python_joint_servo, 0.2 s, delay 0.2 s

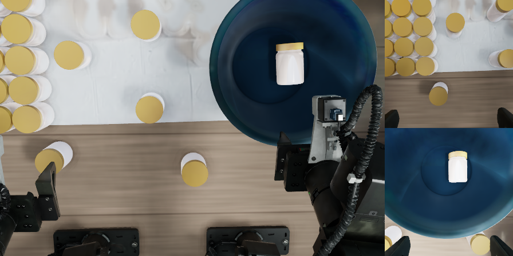R joints -8 84 97 -80 -1 -11, 311 -221 274, 40 -4 -92, 5 -100 7, 76. L joints 12 77 99 -86 5 12, 269 223 304, 44 0 -90, -1 -100 -1, 94. Camera 431 -17 855, -18 -3 -98, 0 -100 3
right.servo_j([-0.140, 1.465, 1.697, -1.391, -0.015, -0.200])
right.gripper.move(0.076)
left.servo_j([0.210, 1.349, 1.724, -1.496, 0.093, 0.202])
left.gripper.move(0.094)

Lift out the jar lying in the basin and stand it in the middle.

right.servo_j([-0.091, 1.676, 1.694, -1.269, 0.128, -0.169])
right.gripper.move(0.075)
